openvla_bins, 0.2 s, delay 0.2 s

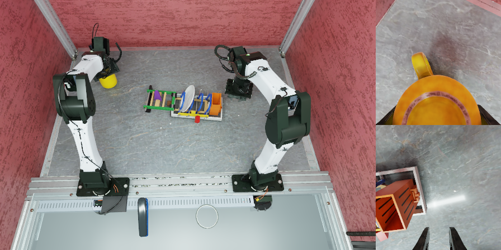R 199 -111 941, 2 37 93, 97 21 -10, 26. L -399 -252 1073, -31 -2 95, 85 -46 26, 81. Camera 917, 0 -46 -89

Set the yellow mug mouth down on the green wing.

128 128 128 128 128 128 66 128 128 128 127 128 128 103
